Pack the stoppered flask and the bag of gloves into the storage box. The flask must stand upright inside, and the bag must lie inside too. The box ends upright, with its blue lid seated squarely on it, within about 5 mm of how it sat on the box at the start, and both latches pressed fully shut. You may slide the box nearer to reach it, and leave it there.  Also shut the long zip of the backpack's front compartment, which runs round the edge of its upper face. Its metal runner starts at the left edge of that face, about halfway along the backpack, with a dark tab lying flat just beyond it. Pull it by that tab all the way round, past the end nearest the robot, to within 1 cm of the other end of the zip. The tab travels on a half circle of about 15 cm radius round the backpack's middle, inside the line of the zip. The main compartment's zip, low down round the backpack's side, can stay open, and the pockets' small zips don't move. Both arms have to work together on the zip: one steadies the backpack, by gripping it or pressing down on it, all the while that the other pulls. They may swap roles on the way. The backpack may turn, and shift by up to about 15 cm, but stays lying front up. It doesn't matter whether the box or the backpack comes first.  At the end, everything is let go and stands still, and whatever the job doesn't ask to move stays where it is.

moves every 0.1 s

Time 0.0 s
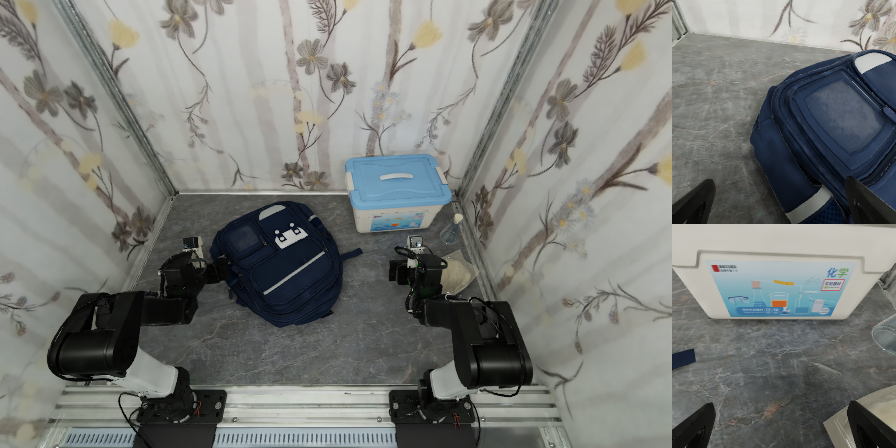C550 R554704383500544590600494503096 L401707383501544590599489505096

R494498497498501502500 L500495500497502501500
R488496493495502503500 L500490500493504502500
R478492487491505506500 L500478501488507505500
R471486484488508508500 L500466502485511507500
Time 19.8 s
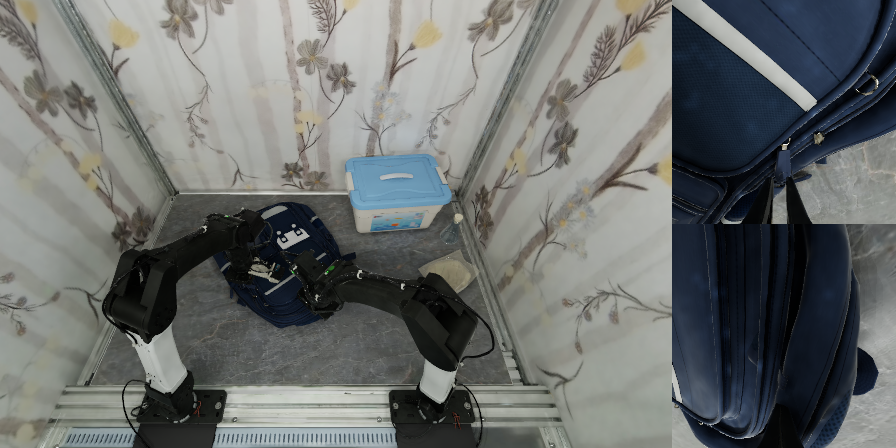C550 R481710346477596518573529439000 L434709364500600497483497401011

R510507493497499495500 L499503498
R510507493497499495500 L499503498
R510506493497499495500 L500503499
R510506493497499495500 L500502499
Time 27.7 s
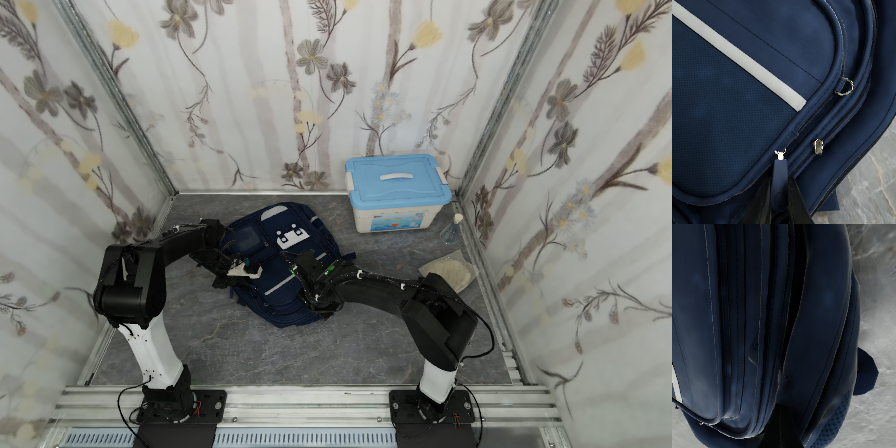C550 R481710346477596518573529439000 L433715363555583488480499402013

R510507493497499495500 L499496501503500517500
R510507493497499495500 L499496501503500516500
R510507493497499495500 L499496501503500517500
R510507493497499495500 L499495501503500517500
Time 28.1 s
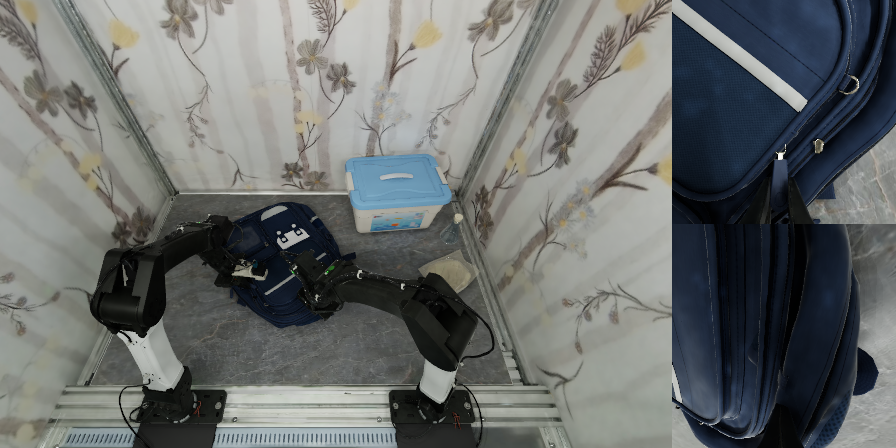C550 R481710346477596518573529439000 L433714363542590491480500402013

R510507493497499495500 L499495501503500517500
R510507493497499495500 L499495501503500516500
R510507493497499495500 L500494501503500516500
R510507493497499495500 L500494501503499516500
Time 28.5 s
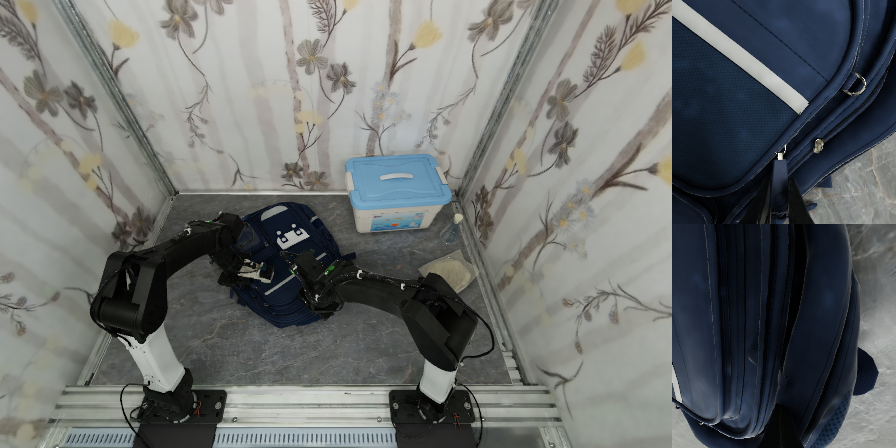C550 R481710346477596518573529439000 L433713363524597495479500402013

R510507493497499495500 L500494501503499516500
R510507493497499495500 L500494501503499516500
R510507493497499495500 L500494501502499515500
R510507493497499495500 L504495498500495512500
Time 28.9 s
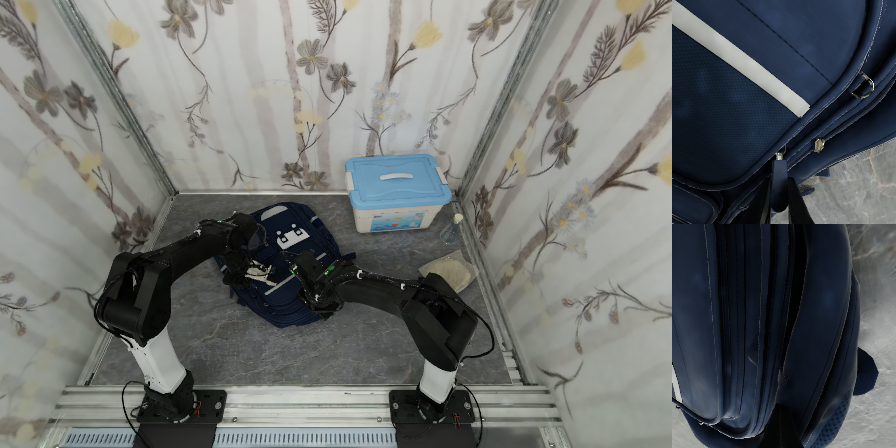C550 R481710346477596518573529439000 L434712363507600499479500402013

R510507493497499495500 L508496496498490509500
R510507493497499495500 L512497494496485505500
R510507493497499495500 L515498493494481502500
R510507493497499495500 L517499493493478500500
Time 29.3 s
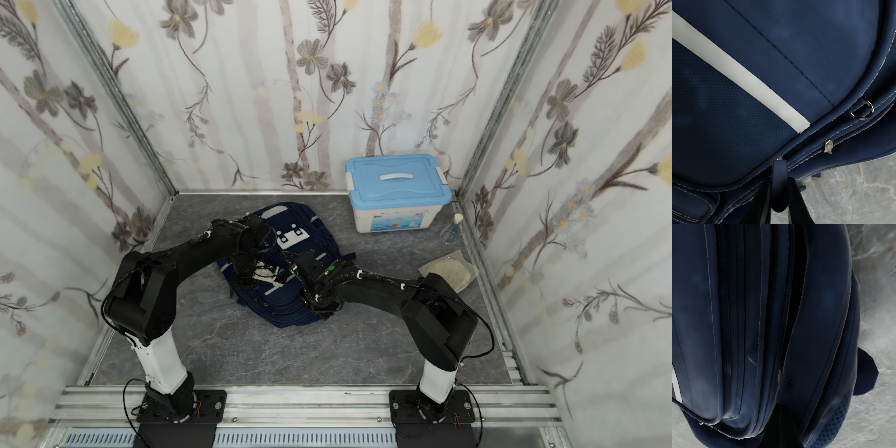C550 R481710346477596518573529439000 L437711362499600498488498401013

R510507493497499495500 L518499493493477499500
R510507493497499495500 L519499493493476499500
R510507493497499495500 L520499494493475498500
R510507493497499495500 L521499494493475498500
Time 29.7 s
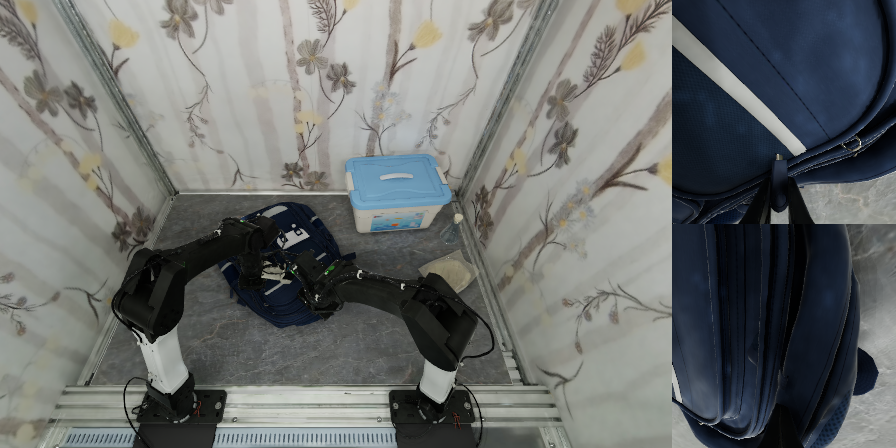C550 R481710346477596518573529439000 L441711360497600494505494400013

R510507493497499495500 L521498495493474497500
R510507493497499495500 L522498495493474497500
R510507493497499495500 L523498496493474497500
R510507493497499495500 L524498497494475497500
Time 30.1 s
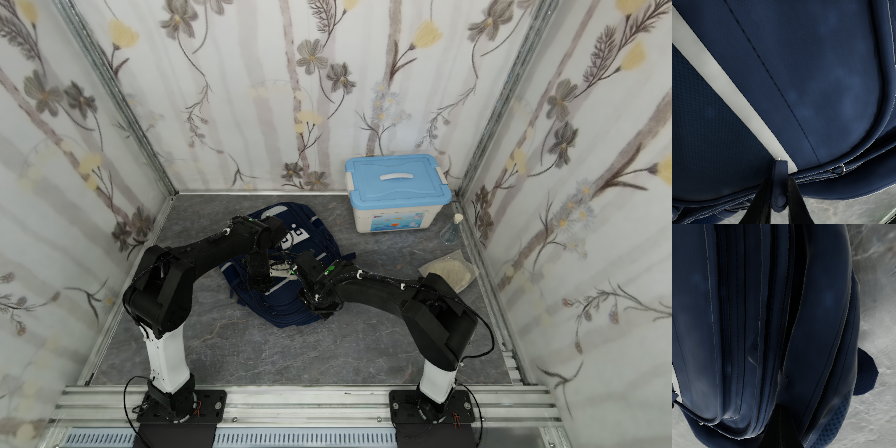C550 R481710346477596518573529439000 L445711358496599490524491403013

R510507493497499495500 L525498497494475496500
R510507493497499495500 L525498499495476496500
R510507493497499495500 L525498500495476495500
R510507493497499495500 L520498500495481495500
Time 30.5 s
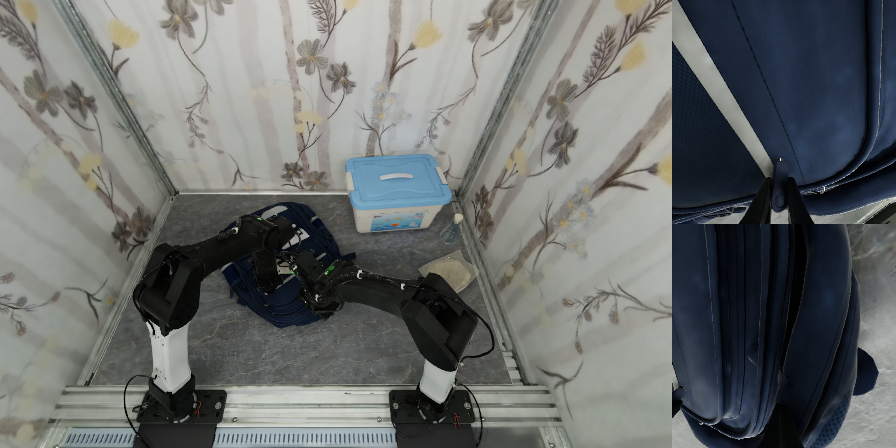C550 R481710346477596518573529439000 L450711358498599487541489409013

R510507493497499495500 L519498501496482495500
R510507493497499495500 L519498502496483496500
R510507493497499495500 L519497502496484496500
R510507492497499495500 L518497503496484496500
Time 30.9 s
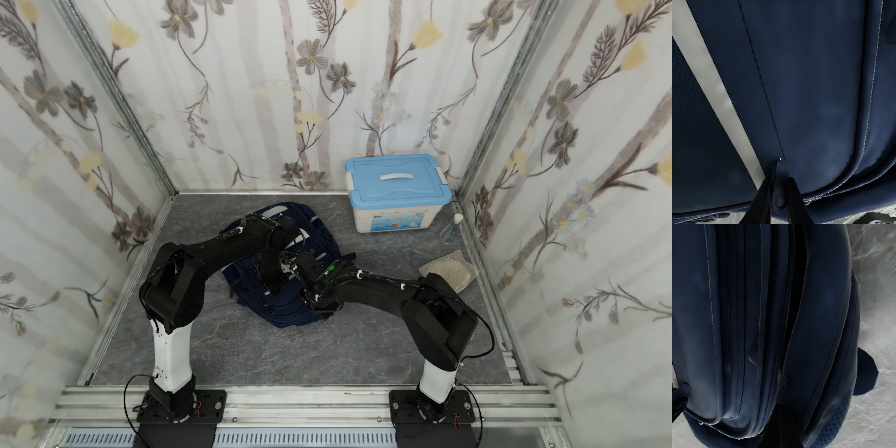C550 R481710346477596518573529439000 L453712357500599485551487415013

R510507493497499495500 L518497503496485496500
R510507493497499495500 L517497504496485496500
R510507493497499495500 L516497504497486496500
R510507492497499495500 L513497503498489496500
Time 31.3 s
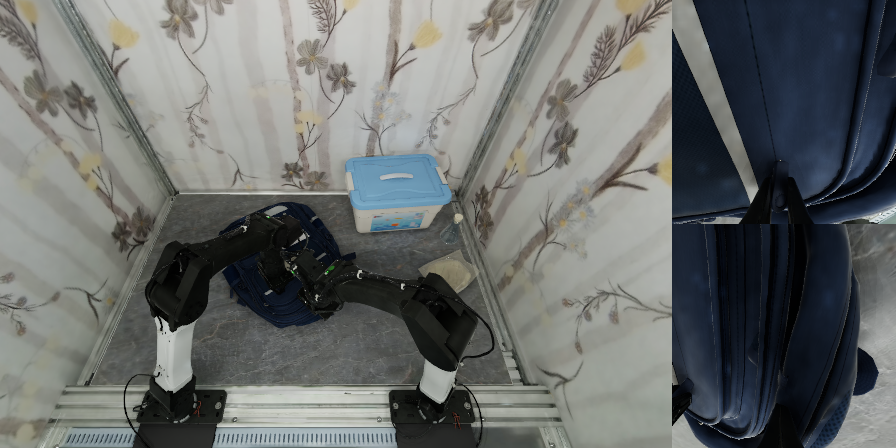C550 R481710346477596518573529439000 L456712357502598483558485420013

R510507493497499495500 L510497503498492496500
R510507493497499495500 L509497503498493496500
R510507493497499495500 L508497503498494496500
R510507493497499495500 L507497503498494497500
